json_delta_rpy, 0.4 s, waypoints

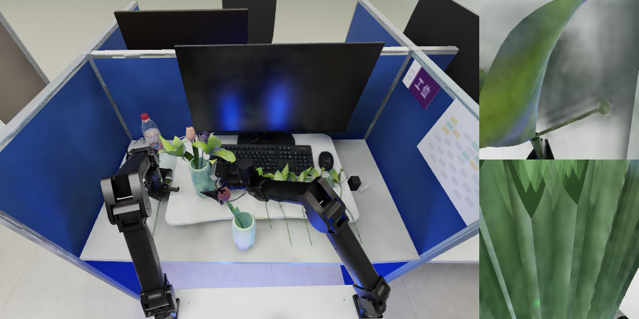R 397 209 105, 10 97 -21, 100 -10 -1, 72. L 384 400 24, -7 6 -100, -14 -99 -5, 3. Camera -114 72 854, 64 0 -77, -2 -100 -2

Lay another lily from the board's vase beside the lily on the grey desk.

{"right": {"grip": 0.75}, "left": {"position": {"x": -4.6, "y": -0.7, "z": -2.2}, "rotation": {"roll": -0.1, "pitch": 1.0, "yaw": 0.5}, "grip": 0.28}}
